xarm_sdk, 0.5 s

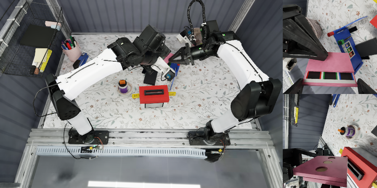R 284 -99 271, 1 90 -44, 26 -43 -86, 0. L 272 -48 295, 53 -49 -69, -37 60 -71, 77. Camera -196 23 840, 47 2 -88, 1 -100 -1
right.set_servo_cartesian([284.1, -99.1, 271.4, -117.1, -14.1, 6.2])
right.set_gripper_position(0)
left.set_servo_cartesian([272.2, -48.5, 295.2, -134.4, 8.0, -140.7])
left.set_gripper_position(722)

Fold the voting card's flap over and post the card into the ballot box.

right.set_servo_cartesian([278.2, -106.3, 271.8, -116.9, -15.0, 6.3])
left.set_servo_cartesian([270.7, -49.3, 292.4, -135.1, 7.7, -141.7])
left.set_gripper_position(340)
